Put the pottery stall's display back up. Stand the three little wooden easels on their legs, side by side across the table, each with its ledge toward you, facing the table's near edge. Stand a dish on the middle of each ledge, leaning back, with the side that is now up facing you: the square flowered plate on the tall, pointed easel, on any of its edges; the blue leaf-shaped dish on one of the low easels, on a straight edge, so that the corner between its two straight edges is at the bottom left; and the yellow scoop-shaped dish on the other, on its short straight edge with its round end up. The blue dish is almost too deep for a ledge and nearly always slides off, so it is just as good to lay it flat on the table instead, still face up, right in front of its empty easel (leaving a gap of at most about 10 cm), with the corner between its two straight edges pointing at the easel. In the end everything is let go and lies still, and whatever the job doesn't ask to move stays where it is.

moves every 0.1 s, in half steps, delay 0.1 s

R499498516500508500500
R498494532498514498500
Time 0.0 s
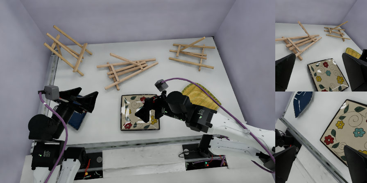C562 R499675319422543546563554555094 L445643328538491592585463462094

R496490572496532496493
R494478608496546496493
R498462648500564498488
R505460665502572498492
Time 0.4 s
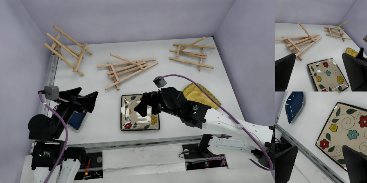C562 R498677331433549556574553542086 L445643328538491592585463462094

R517468674502576498488
R526476677502580496492
R540484676504580496488
R549488672506580496492
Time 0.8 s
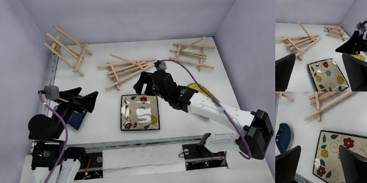C562 R499676357459551575586550513072 L445643328538491592585463462094

R563494667508580495488
R571496664510580495493
R582502659513580493488
R590508653513580493492
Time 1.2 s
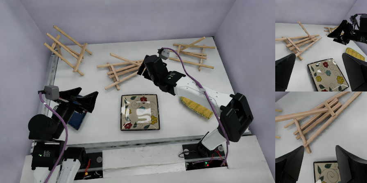C562 R506678382490551586587546482059 L445643328538491592585463462094

R601514646515580491490
R608518639517578489495
R618524628517578487500
R625528620519576485500
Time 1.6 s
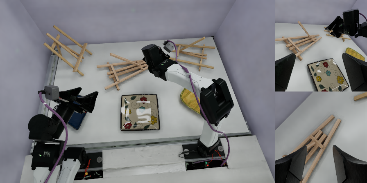C562 R519685404523547585578544455050 L445643328538491592585463462094

R634530609521576484500
R641534599521576482500
R646538586522574480500
R649538576524574478500
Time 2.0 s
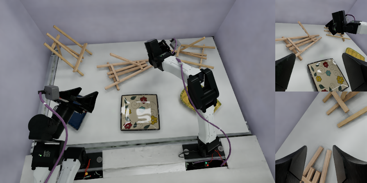C562 R537694421553538576562544435050 L445643328538491592585463462094

R644538555522568476500
R639536543522564476500
R612524525518552477500
R587510513516542479500
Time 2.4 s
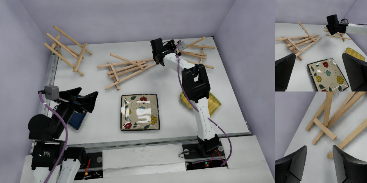C562 R556704431576527559545545423050 L445643328538491592585463462094

R554492500511528485500
R532480497509518489500
R519476493507512490500
R514478495505510492500
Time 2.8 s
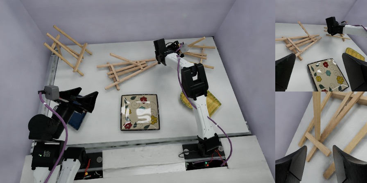C562 R562705432581522554540546421050 L445643328538491592585463462094

R512480495505508492500
R512480497503508492500
R512482497503508492500
R510482495502508494500
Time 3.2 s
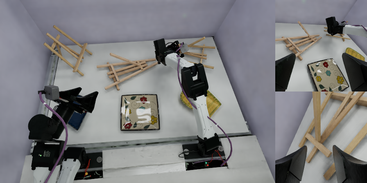C562 R562705432582522553539547421050 L445643328538491592585463462094

R510482497502508494500
R510484495500508494500
R510486495501506492500
R513490493499506492500
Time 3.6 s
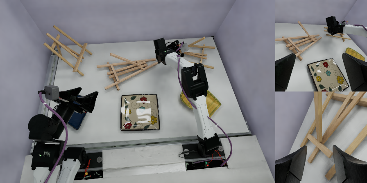C562 R562704432582522553538548421050 L445643328538491592585463462094

R513492493499506492500
R513494491499506492500
R513494491497506492500
R513494491497506492500
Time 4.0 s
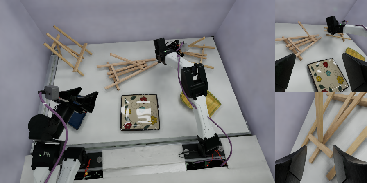C562 R562703432582521553538549422050 L445643328538491592585463462094

R513496491497506492500
R513496491497506492500
R511494491497506492500
R511494491497506492500
R511496491497506492500
R513496491497506492500
R513496491497506492500
R513494491497506492500
R513494491497506492500
R511494491497506492500
R511496491497506492500
R511494491497506492500
R513496491497506492500
R513494491497506492500
R513494491497506492500
R517496493497506492500
R522498498497506492500
R536500507497506492500
R549504518497506492500
R562510523497506492500
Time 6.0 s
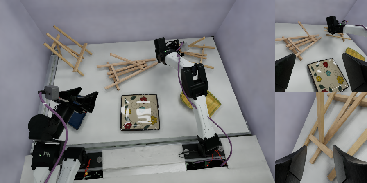C562 R563702434582520553538550422050 L445643328538491592585463462094

R568518527494506494500
R560524527492504495500
R550522526492500495500
R538514525494498496500
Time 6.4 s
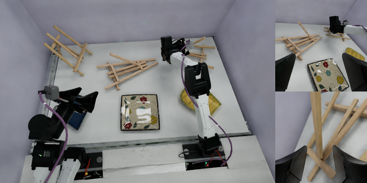C562 R573706437584520550536548420050 L445643328538491592585463462094

R532500525
R525496520
R521502514
R513506509
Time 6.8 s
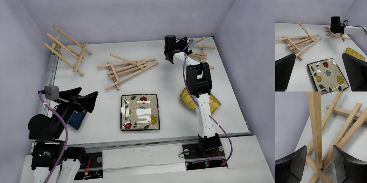C562 R577705440584519551538548421050 L445643328538491592585463462094

R510504507
R508502505498502498460
R508502503498502498460
R508500503498502498460
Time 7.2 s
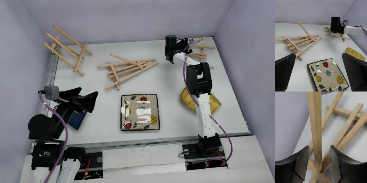C562 R577706440583519552538548421013 L445643328538491592585463462094

R508502503496502498487
R508502503496502498487
R508502503496502498487
R508490501
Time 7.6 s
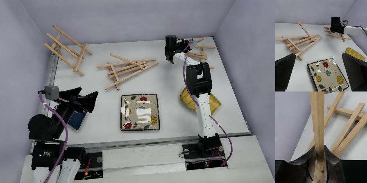C562 R577706441583519552538548421013 L445643328538491592585463462094

R506480500
R506452498
R504424496498500500490
R508392499499496508490
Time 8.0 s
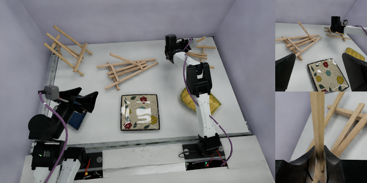C562 R577705441583520552539546420013 L445643328538491592585463462094

R512362501503490516490
R518330497505480533490
R523304490507474545490
R516306473506470557490
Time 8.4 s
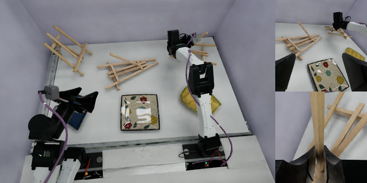C562 R578694441576531556540545420013 L445643328538491592585463462094

R503326458501466562490
R481372440493462566490
R462410427487460567490
R446436422483460569490
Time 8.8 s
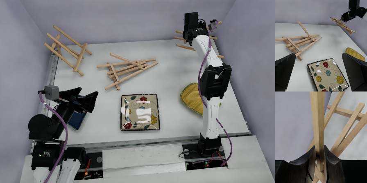C562 R580674437555551565536556425013 L445643328538491592585463462094

R438442417484462571490
R434434421488464571490
R432424420492466574490
R432416426496468574490
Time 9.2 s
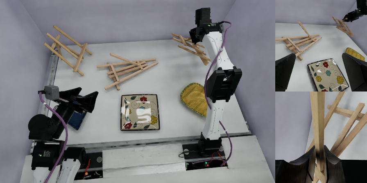C562 R573673427525573564530557424013 L445643328538491592585463462094

R431414430498470576490
R433414437500472578490
R434414441500474578490
R438422445498476578490
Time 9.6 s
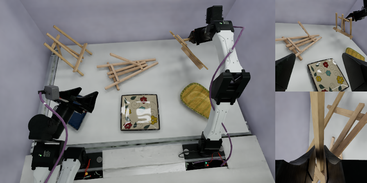C562 R567668420492579561517561423013 L445643328538491592585463462094

R440432445494476580490
R444454447488478579490
R450468448484478579490
R456488450478480579490
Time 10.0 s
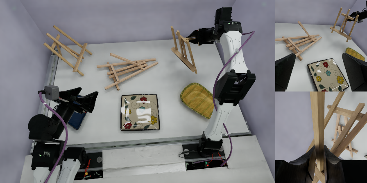C562 R562666415461575553502559419013 L445643328538491592585463462094

R457502455474482576490
R461522457468484576490
R465544461462486575490
R471562464458488573490
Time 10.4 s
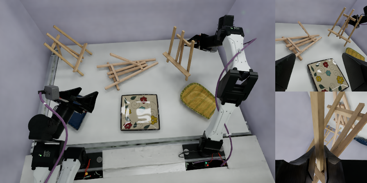C562 R559671409437567540491545411013 L445643328538491592585463462094

R477568464458492573490
R480556468465494565490
R482540473471496558490
R485526483483498543490
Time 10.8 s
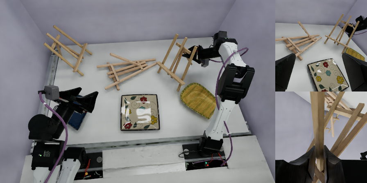C562 R557685404420555526483522404013 L445643328538491592585463462094

R489524485487498533490
R491524489492500523490
R494524494495500518490
R496522494495500514490
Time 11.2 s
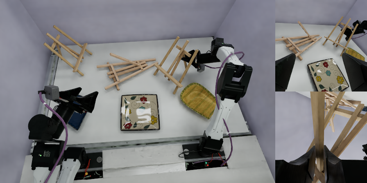C562 R556689403415547524482517403013 L445643328538491592585463462094

R496522496495500510490
R498518494495500508490
R498514494493500508490
R498512494494500506490
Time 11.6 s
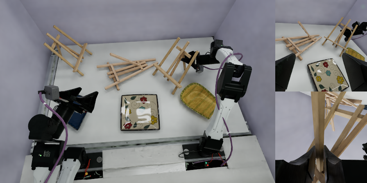C562 R556691403414545524482518403013 L445643328538491592585463462094

R499512492494500506490
R499512492494500506490
R499512492494500506490
R499510492494500506490
R499510492494500506490
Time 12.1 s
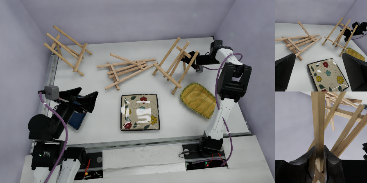C562 R556691403414545525481517403013 L445643328538491592585463462094

R499510492494500506490
R499510492494500506490
R499510492494500506490
R499510492494500504490
R496510494494500504490
R496510494494500502490
R496510496494500500490
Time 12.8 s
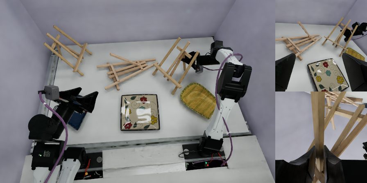C562 R556691403413543525481517403013 L445643328538491592585463462094

R496510496494500500490
R496510496494500500490
R498510496494500500490
R498510496494500500490
R496510494494500500490
R496510496494500500490
R496510496494500500490
R498512496494500498490
R498510496494500498490
R498510496494500498490
R496510496494500498490
R496510496494500500490
R496510496494500498490
R498510496494500498490
R498512496492500499490
R498510496494500498490
R498510496494500498538
R496510496494500498538
R498510496494500500534
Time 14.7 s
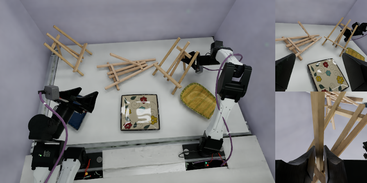C562 R556692403413543525481517403047 L445643328538491592585463462094

R496504496
hold
R496498498
R498496500
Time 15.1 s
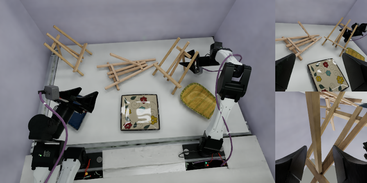C562 R556693403413543524481515403050 L445643328538491592585463462094

R506492496
R514488495
R533478491
R553466486
R570454483502500496500
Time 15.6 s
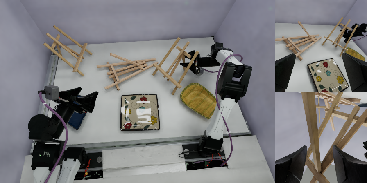C562 R559693402413544524480513403050 L445643328538491592585463462094

R576446478
R571454467501494486500
R561468459498492476500
R556486448495490456500
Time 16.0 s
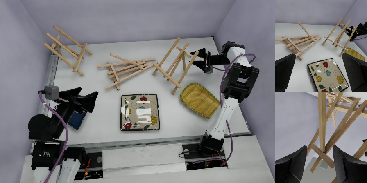C562 R572687400416547526479517404050 L445643328538491592585463462094

R553498442493490441500
R557494442496490427500
R563474443501490416500
R563446441507490410500
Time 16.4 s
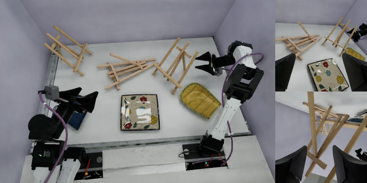C562 R580693394430569519488515402050 L445643328538491592585463462094

R563432437509492406500
R554420430511492407500
R542418423509490406500
R520410417511484409500
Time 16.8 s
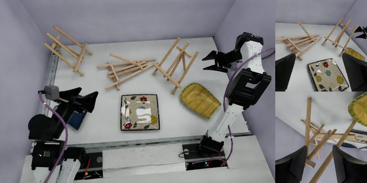C562 R588684386463590522498523403050 L445643328538491592585463462094

R501404416513478411500
R485404411515472413500
R477406408515470415500
R475418414513466415500
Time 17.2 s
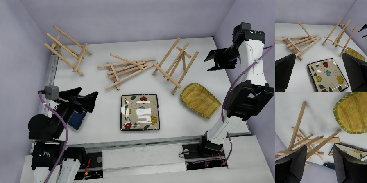C562 R583671375496596527521527406050 L445643328538491592585463462094

R476430424513464417500
R474454448509466416500
R474472468507466414500
R464494499505470414500
